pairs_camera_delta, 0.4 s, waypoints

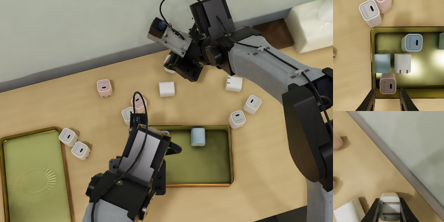R 11 -118 884, -56 3 83, 40 -87 30, 29. L -52 116 768, 1 -4 100, 100 0 -1, 36. Camera 838, 0 -32 -95

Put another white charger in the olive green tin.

R: position x=+1 y=+7 z=-67 rotation rx=+1.4 ry=-1.1 rz=-2.4 grip=-10 | L: position x=-58 y=-39 z=-13 rotation rx=-3.5 ry=-6.0 rz=-22.4 grip=+6
